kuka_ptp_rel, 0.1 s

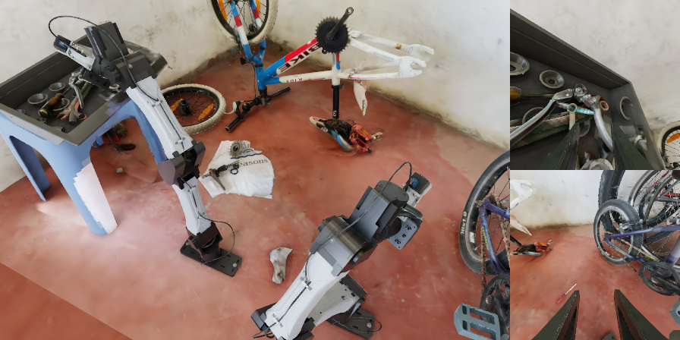R joints -28 31 83 -75 1 0, 106 -268 386, 81 -44 -39, -47 -88 1, 45. L joints 72 100 149 -68 0 -39, 126 600 523, 29 90 -32, 80 -4 60, 40. Camera -431 -162 983, 62 30 -72, 43 -90 -1

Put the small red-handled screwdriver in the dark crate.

R: GRIP(45.4)
L: PTP_REL {A1 -1.34, A2 -1.18, A3 0.30, A4 0.48, A5 0.56, A6 1.99}
L: GRIP(39.9)
